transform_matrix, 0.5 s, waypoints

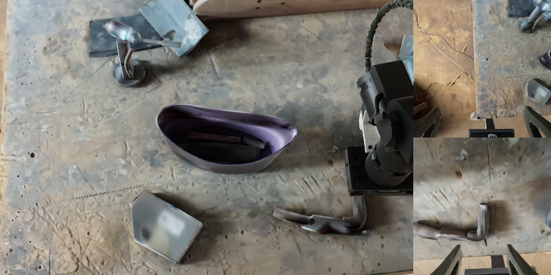R 240 -248 82, 0 0 -100, -7 -100 0, 52. L 278 330 298, 45 0 -89, 0 -100 0, 93. Camera 2 1 859, 40 -1 -92, -7 -100 -2
right matrix: 0.997 -0.071 0.004 0.240 -0.071 -0.998 -0.002 -0.248 0.004 0.002 -1.000 0.082; gripper: 0.052
left matrix: 0.894 0.004 0.448 0.278 0.004 -1.000 0.001 0.330 0.448 0.001 -0.894 0.298; gripper: 0.093

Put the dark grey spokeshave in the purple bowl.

right matrix: 0.997 -0.071 -0.010 0.237 -0.071 -0.997 -0.009 -0.249 -0.010 0.010 -1.000 0.015
left matrix: 0.894 0.004 0.448 0.278 0.004 -1.000 0.000 0.330 0.448 0.001 -0.894 0.298
